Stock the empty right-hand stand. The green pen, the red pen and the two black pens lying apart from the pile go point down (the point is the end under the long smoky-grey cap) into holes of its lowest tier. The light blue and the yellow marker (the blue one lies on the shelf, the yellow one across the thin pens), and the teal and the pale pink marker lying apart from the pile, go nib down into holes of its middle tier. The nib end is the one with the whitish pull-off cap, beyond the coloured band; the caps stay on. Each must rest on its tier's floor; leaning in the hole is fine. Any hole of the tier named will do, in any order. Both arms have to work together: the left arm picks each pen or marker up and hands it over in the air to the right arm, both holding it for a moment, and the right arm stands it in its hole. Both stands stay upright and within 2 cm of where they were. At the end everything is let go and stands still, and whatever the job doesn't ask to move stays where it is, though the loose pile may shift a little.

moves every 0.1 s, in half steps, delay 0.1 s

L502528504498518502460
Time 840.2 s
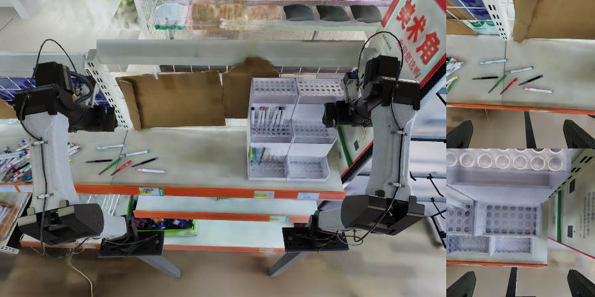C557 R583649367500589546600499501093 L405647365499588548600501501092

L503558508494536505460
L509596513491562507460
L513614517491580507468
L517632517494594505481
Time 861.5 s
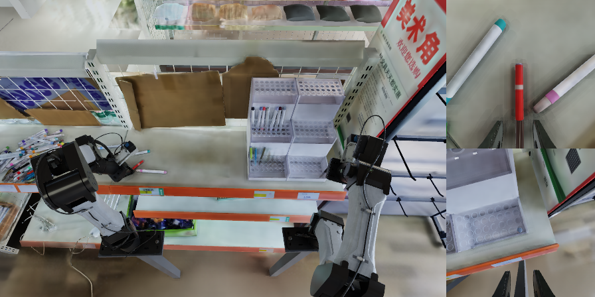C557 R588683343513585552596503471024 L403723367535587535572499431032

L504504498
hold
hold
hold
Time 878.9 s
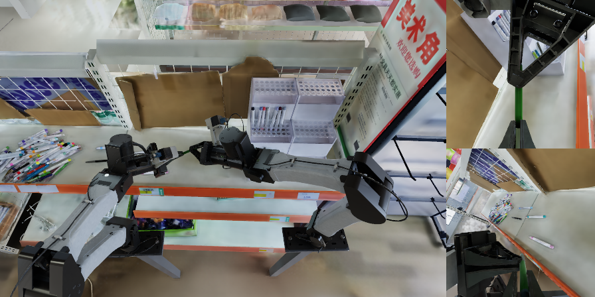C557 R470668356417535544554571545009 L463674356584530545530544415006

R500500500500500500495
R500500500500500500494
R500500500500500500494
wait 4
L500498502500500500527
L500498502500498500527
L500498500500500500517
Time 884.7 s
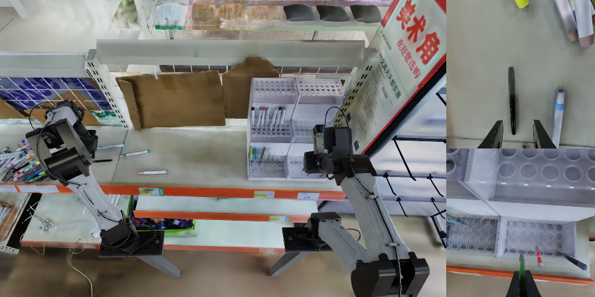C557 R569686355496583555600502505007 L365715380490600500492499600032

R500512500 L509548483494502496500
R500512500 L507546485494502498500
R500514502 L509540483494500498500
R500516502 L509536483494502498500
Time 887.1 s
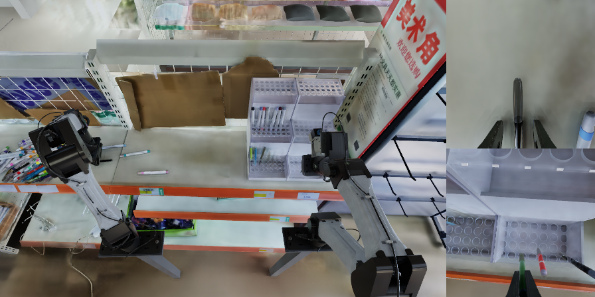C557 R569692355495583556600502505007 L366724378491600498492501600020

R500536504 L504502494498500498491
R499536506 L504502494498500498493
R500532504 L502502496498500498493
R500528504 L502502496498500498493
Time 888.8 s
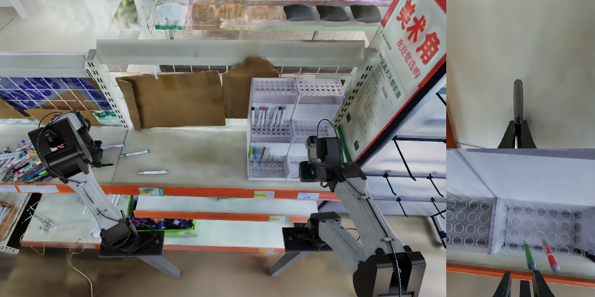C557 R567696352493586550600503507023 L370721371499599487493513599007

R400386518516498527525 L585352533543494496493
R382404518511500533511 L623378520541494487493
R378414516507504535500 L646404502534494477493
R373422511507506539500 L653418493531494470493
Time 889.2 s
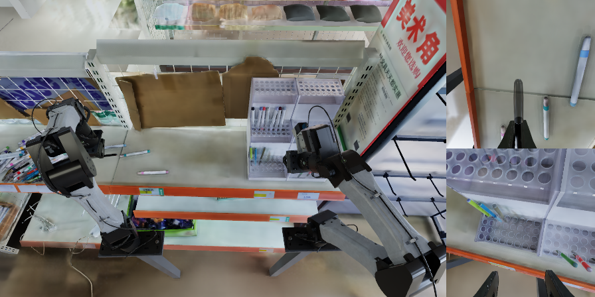C557 R549679353477581555597515518048 L384702370502600500493500600007

R371424509508506543500 L655420493531496468493
R369434501508504545500 L657420489527498466493
R366438497506502545500 L660420487525502464493
R364448491504500545500 L660424485519504461493
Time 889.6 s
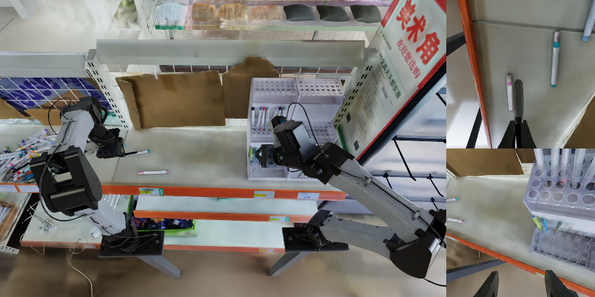C557 R524671353457572555590534526048 L408693366517598509495492600007

R362454488504500545500 L662426482514508459493
R365460487504500545500 L664430478506510458493
R369472487503498540500 L665432474502512456493
R378488496501498534500 L659432475496514457493
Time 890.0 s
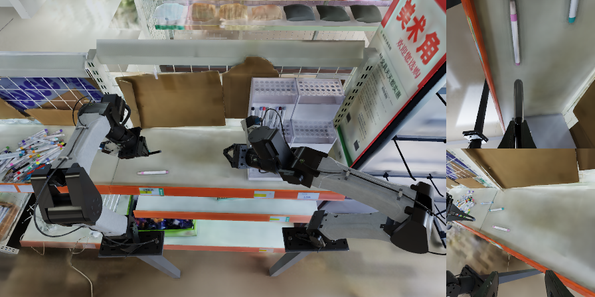C557 R498664351436555555576555535048 L433686361534594507502491600007

R384504500500498526500 L655428475493514459493
R400518514498500518500 L634428485495512463493
R414524525497502512500 L617434492495508465493
R433516532497504508500 L576448500498502474493
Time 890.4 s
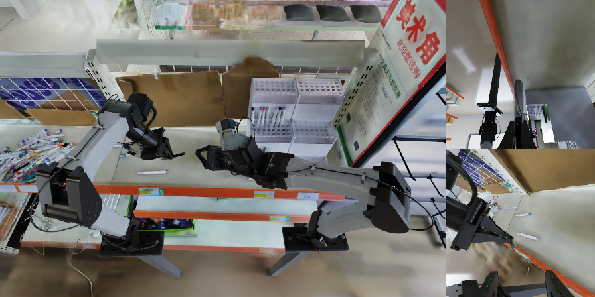C557 R478666351427544552566565538048 L455681356549587496512498599007

R441502533499502506500 L546454506502500482493
R462484523501502508500 L527458510505498486493
R477476514501502508500 L523460512509498489493
R487472507501502506500 L521462510509500489493
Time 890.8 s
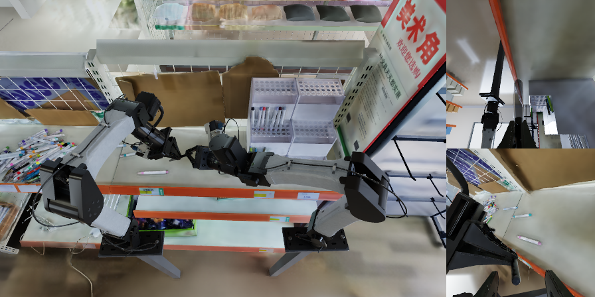C557 R471672355427545552566565537048 L460680355553584492512502599007

R487470507501502506500 L521462510511500491493
R489474507501502506500 L517468507509500493493
R491478507501502506500 L510478503506500495493
R496484506 L504486502
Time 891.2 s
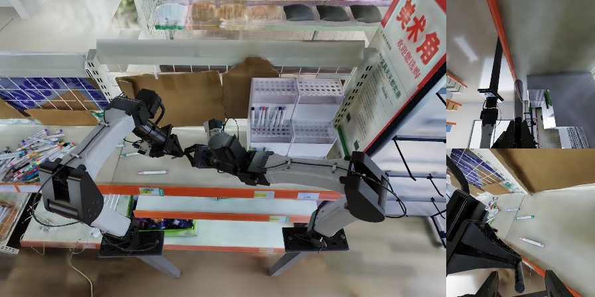C557 R470670355427543553565566537048 L462677356556583493512500599007

R496490504 L502490502
R498492504 L500492502
R500496502 L500494502
hold
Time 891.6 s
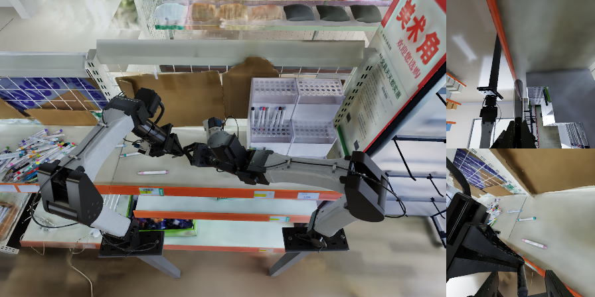C557 R469668356426542553565567537048 L462676355557582494512498599007

hold
hold
hold
R500498502500500500460
R500498502500500500460
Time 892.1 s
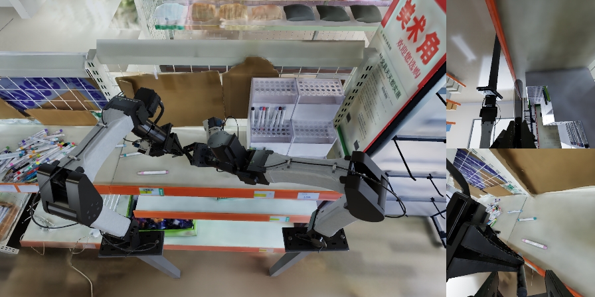C557 R469668356426542553564567537037 L462675356557582495512498599007

R500498500500500500475
R500500500500500500492
R500502500500500500494
R500502500500500500494
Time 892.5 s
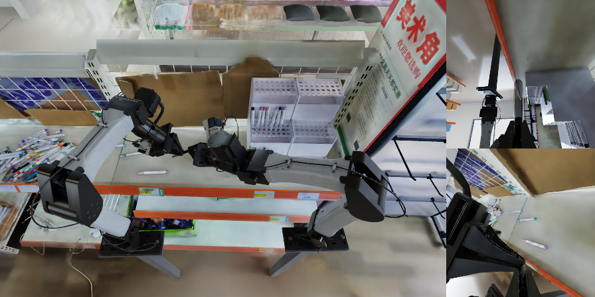C557 R469668356426542553564567537008 L462675356557582495512497599007

R500502500500500498494
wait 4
L500500500500500500528
L500500500500500500528
L500502500500500500518
hold
hold
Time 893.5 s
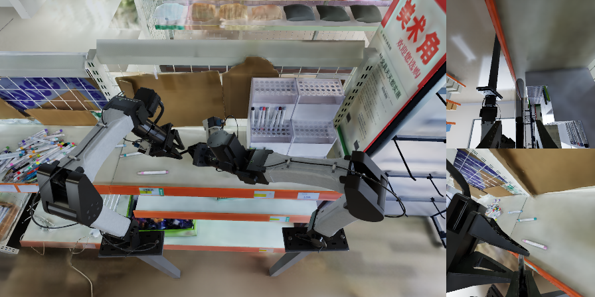C557 R469668356426542553564567537008 L462675356557582495512497599034

hold
R532498497499502494494 L468492503500500502500
R561496493497504488494 L437484507500498504500
R603480489498508482494 L406516520510496525500
R634464487500512480494 L393556531520498544500
R652468487498512474494 L383604528517498564500
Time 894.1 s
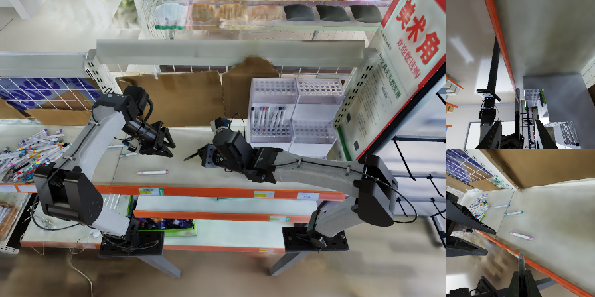C557 R480669354433553553573560532007 L453674358553585499510495599034

R658480485498514472494 L372638521508494577500
R657486489499512470494 L370654515495494582500
R655482491499512470494 L369656511485492583500
R653484495499510470494 L383642504480494575500
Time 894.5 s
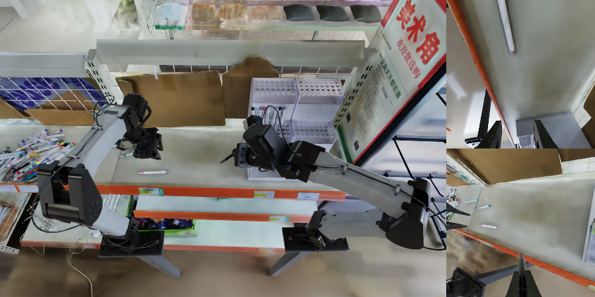C557 R508667351451568554587545522007 L438692364524597509510488599034

R647482496501508470494 L394624497476496566500
R642498502501506470494 L425580490482498545500
R638514506499504468494 L447548485488498529500
R623536514497500466494 L465528481491498517500
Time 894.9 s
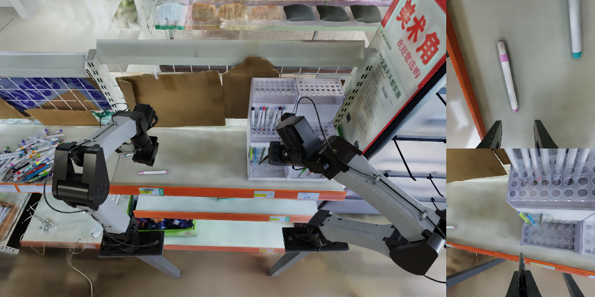C557 R536667352473579556596526509008 L427707367498600503510497599034

R607554517493496465494 L473524482491500513500
R585572513489494469494 L478524480489500511500
R572578508488492473494 L480524480489500509500
R542574504492490481494 L483520485491498507500
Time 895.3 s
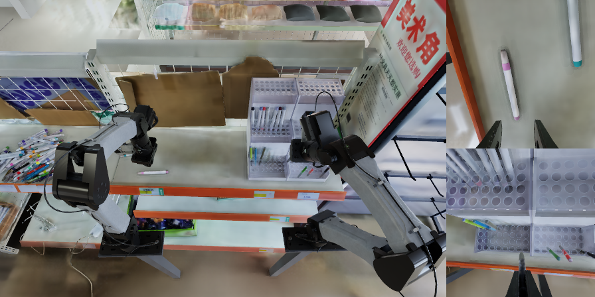C557 R556673356492583555600509500008 L425708366493600503510498599034

R520574498493490487494 L489514489494500503500
R505554492494490496494 L494506496
R503534490494494498494 L498502498
R499518492
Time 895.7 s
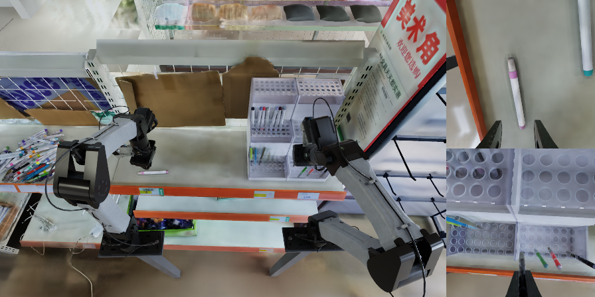C557 R561681357497585553600502503008 L423710365491600500510501599034

R497516492
R497516492
R497516492
R497512494
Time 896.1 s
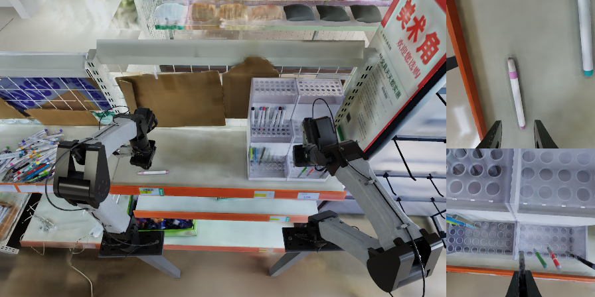C557 R561682357497585552600501504008 L423710365491600500510501599034

R496508496
R498504498
hold
hold
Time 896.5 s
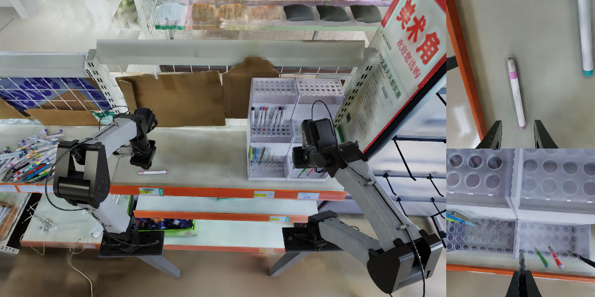C557 R561683356496585552600502505008 L423710365491600500510501599034

hold
hold
R502506496 L504514498500490500500
R505510492 L508526497500480500500
R505514492 L506538495500476500500
